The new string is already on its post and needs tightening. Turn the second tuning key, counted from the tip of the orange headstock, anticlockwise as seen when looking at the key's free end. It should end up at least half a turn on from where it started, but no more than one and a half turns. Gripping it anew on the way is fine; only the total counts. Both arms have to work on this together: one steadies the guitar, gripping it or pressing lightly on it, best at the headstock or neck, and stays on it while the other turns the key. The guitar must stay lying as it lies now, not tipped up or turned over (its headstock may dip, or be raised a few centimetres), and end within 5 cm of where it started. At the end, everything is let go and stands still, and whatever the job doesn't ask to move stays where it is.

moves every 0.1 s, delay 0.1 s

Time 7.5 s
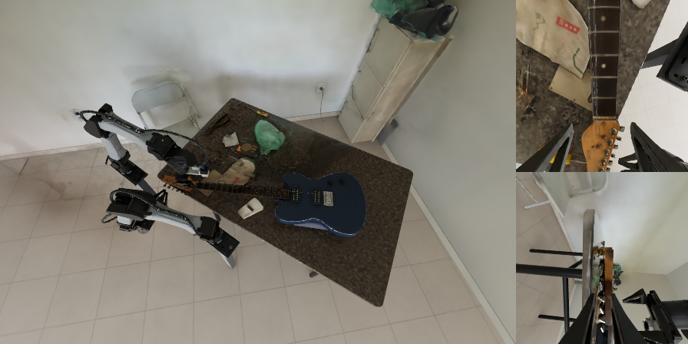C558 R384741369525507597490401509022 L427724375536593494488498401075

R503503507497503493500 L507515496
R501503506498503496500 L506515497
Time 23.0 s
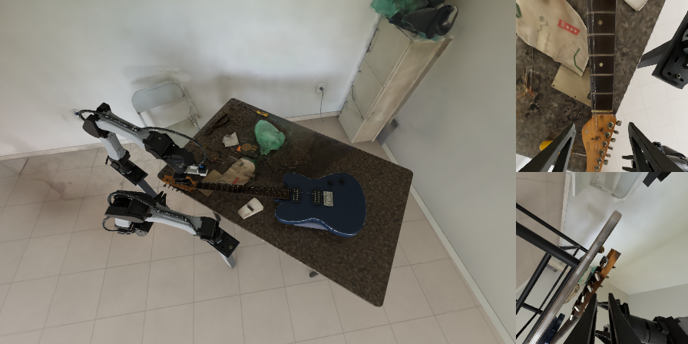C558 R382739366522508597441422520016 L425720374535593494488499401070

hold
hold
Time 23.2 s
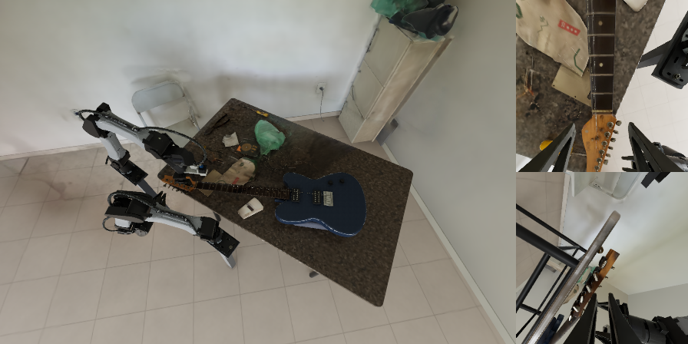C558 R382739366522508597441422519016 L425720374535593494488498401070

R500502500
R500502500
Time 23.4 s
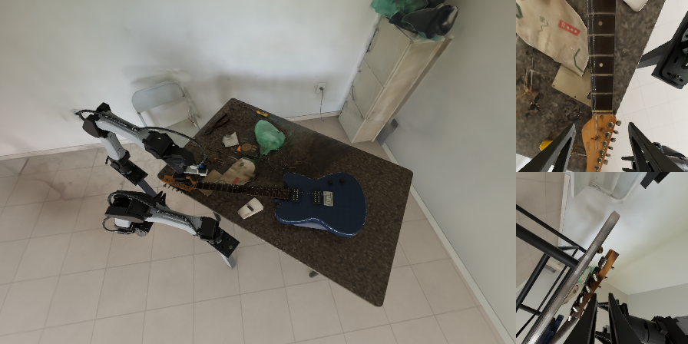C558 R382739366521508597441422519016 L425720374536593494488498401070

R500502500
R500502500
R500502500
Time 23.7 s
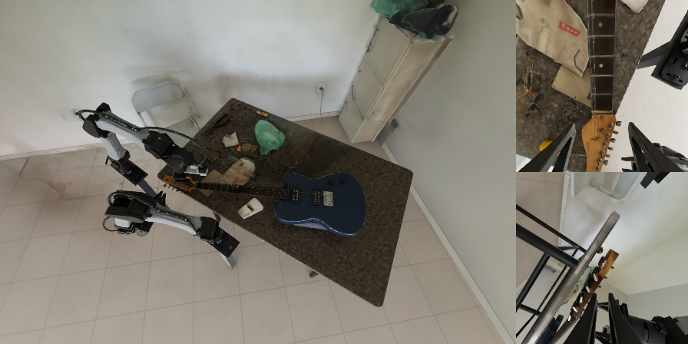C558 R382739366521508597441422519016 L426720374536593494488498401070

R500502500
R501502500
R501502500
hold
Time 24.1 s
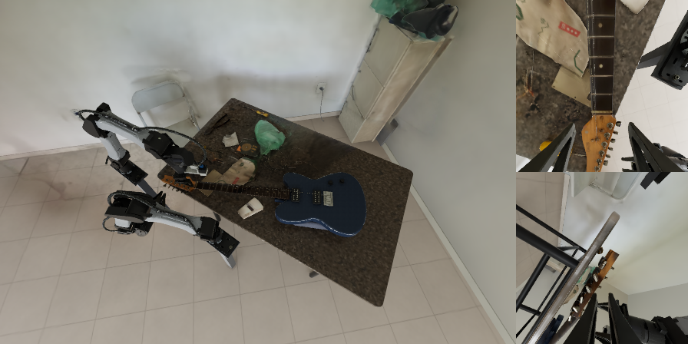C558 R382739366521508597441422519016 L426719374536593494488498401070

hold
hold
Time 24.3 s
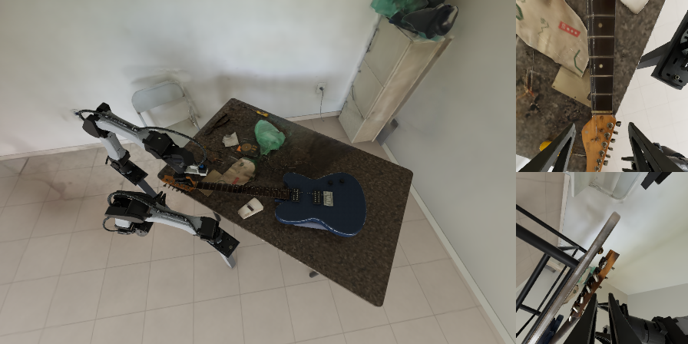C558 R382739366521508597441422519016 L426719374536593494488498401070

hold
hold
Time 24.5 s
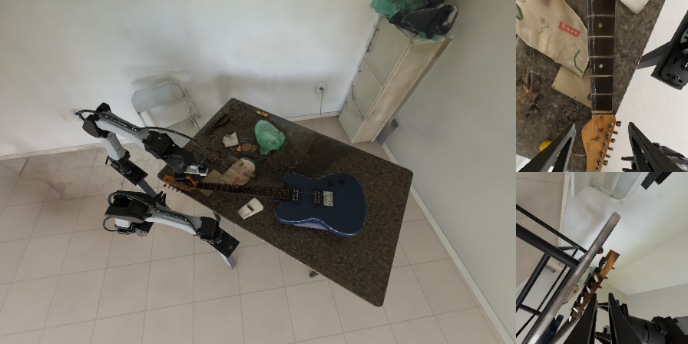C558 R382739366521508597441422519016 L426719374536593494488498401070

hold
hold
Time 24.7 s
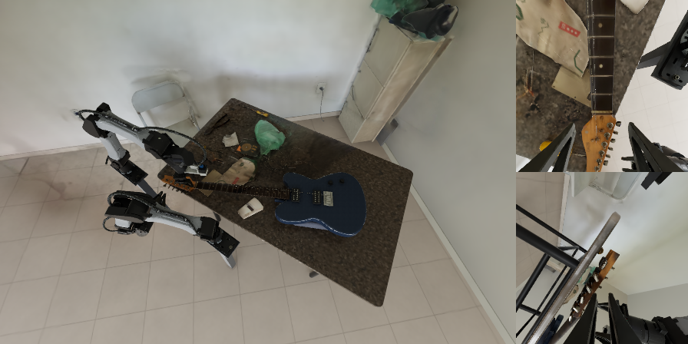C558 R382739366521508597441422519016 L426719374536593494488498401070

hold
hold
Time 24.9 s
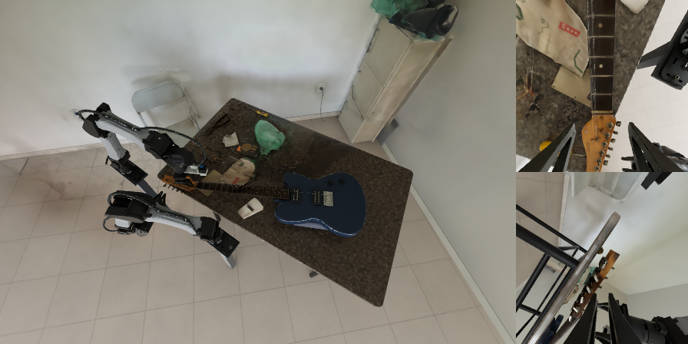C558 R382739366521508597441422519016 L426719374536593494488498401070

hold
hold
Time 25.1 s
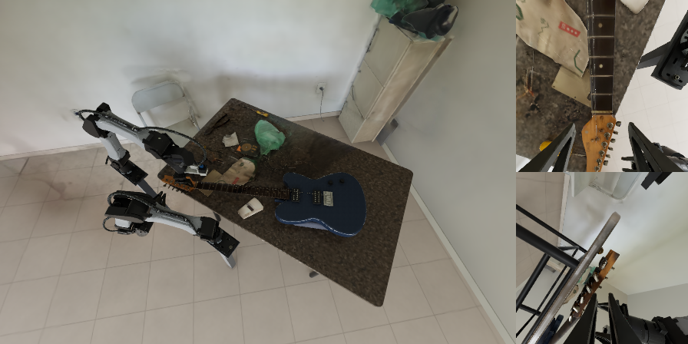C558 R382739366521508597441422519016 L426719374536593494488498401070

hold
hold
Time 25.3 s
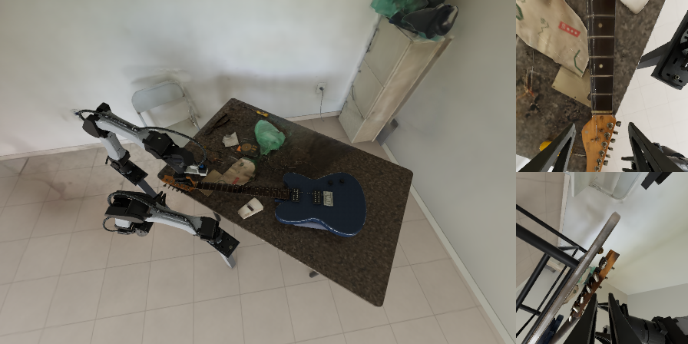C558 R382739366521508597441422519016 L426719374536593494488498401070

done
